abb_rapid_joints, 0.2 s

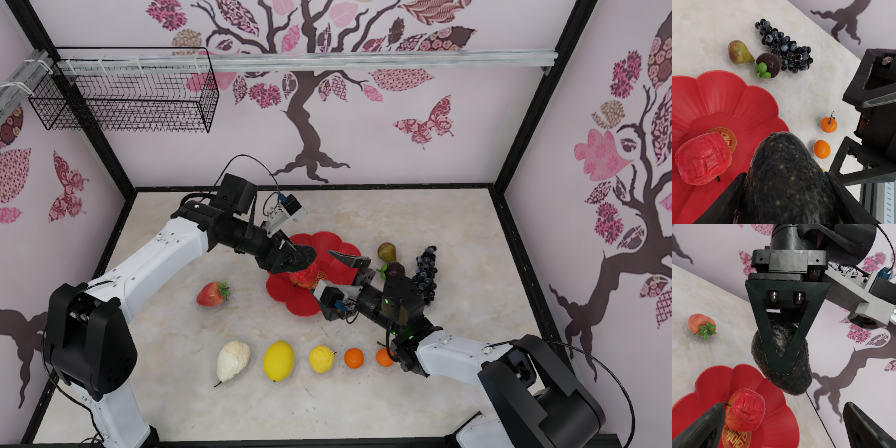R joints 33 81 27 52 -19 -45, 310 -41 205, 62 78 -4, 58 -42 70, 87. L joints -25 105 92 -46 44 19, 351 15 206, 5 -78 -63, -84 -37 39, 53. Camera -124 -58 889, 64 -1 -77, -2 -100 0
T_ROB_R: MoveAbsJ [32.5,80.9,26.7,51.8,-18.8,-45.3], vmax, fine, tool0;
T_ROB_R: g_MoveTo 87.4;
T_ROB_L: MoveAbsJ [-24.6,105.1,92.0,-46.5,44.1,18.8], vmax, fine, tool0;
T_ROB_L: g_MoveTo 53.1;

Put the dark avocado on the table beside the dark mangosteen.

T_ROB_R: g_MoveTo 88.0;
T_ROB_L: MoveAbsJ [-24.6,105.3,91.6,-46.6,44.1,19.0], vmax, fine, tool0;
T_ROB_L: g_MoveTo 31.0;
